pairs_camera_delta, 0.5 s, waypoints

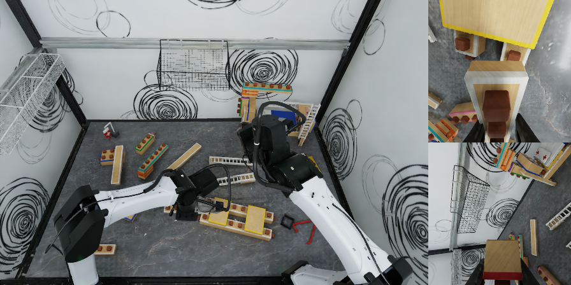R 89 -34 724, -23 -42 88, 35 80 48, 31. L -87 228 861, -5 43 90, -5 90 -43, 31. Camera 897, 1 -64 -77

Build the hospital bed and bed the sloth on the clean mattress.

R: position x=+0 y=+0 z=-2 rotation rx=-0.6 ry=+0.2 rz=-1.7 grip=-31 | L: position x=-48 y=+64 z=+2 rotation rx=-10.2 ry=+1.6 rz=+24.3 grip=-31
